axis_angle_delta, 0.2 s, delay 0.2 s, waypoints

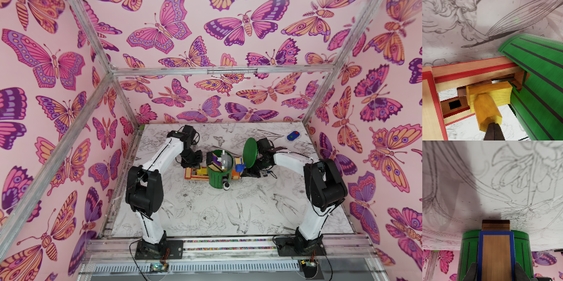R 334 -90 56, 2 64 -77, -100 3 -1, 31. L 339 134 121, -1 -35 -94, 4 -94 35, 0. Camera -105 73 888, 62 0 -78, -2 -100 -1

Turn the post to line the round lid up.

right position: -0.2 -0.1 -0.2; rotation: 0.88 -0.03 0.47 0.7; gripper: 5.6
left position: -1.1 0.9 -2.6; rotation: 0.73 0.67 -0.14 6.0; gripper: 0.0
